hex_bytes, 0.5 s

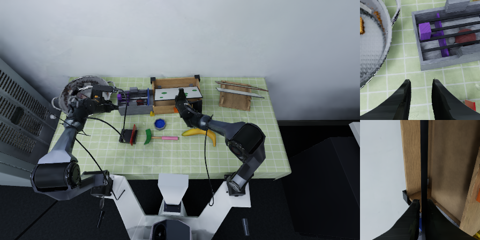R 8 785 531, -23 55 80, 5 83 -55, 4. L -319 755 468, 7 83 56, 99 0 -12, 20. Camera 938, 2 89 46, 100 -2 0

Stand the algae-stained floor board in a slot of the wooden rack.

9564ED4569885288C6FFF800800800800800800CC6
